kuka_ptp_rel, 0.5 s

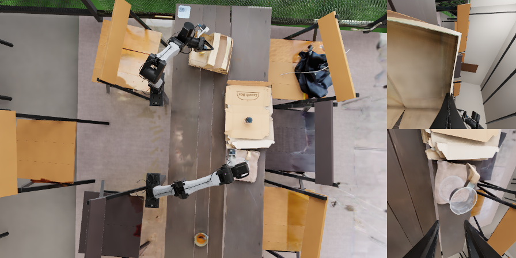R joints 21 132 142 -84 6 -71, 469 -149 197, 29 1 -96, 96 1 29, 46. L joints 58 90 46 5 64 -55, 318 527 182, 94 -19 -27, 27 -5 96, 1. Camera 228 8 1987, 0 3 -100, 100 4 0

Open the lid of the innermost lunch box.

R: GRIP(46.2)
L: PTP_REL {A1 0.21, A2 0.06, A3 -0.55, A4 1.43, A5 0.52, A6 -0.59}
L: GRIP(0.0)
